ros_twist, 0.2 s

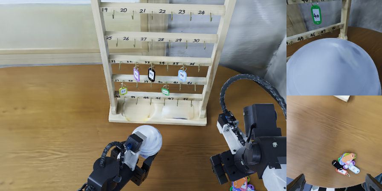R 279 -206 159, 26 11 -96, 37 -93 -1, 93. L 340 8 106, 76 -58 -28, -61 -80 0, 58. Camera -2 -2 947, 51 2 -86, 1 -100 -2

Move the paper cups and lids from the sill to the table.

right_twist: {linear: {x: 0.000, y: 0.000, z: 0.000}, angular: {x: 0.00, y: 0.00, z: 0.00}}
right_gripper: {position: 0.093}
left_twist: {linear: {x: -0.066, y: -0.119, z: -0.033}, angular: {x: 0.00, y: -0.02, z: -0.24}}
left_gripper: {position: 0.056}
